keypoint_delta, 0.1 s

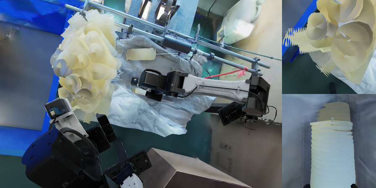R 205 781 55, -11 99 -7, 28 10 95, 39. L -61 449 -59, -18 90 40, 90 -1 43, 95. Camera 754, 20 98 5, 98 -20 0

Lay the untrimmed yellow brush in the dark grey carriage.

R501413502492498497494499506 L500500500
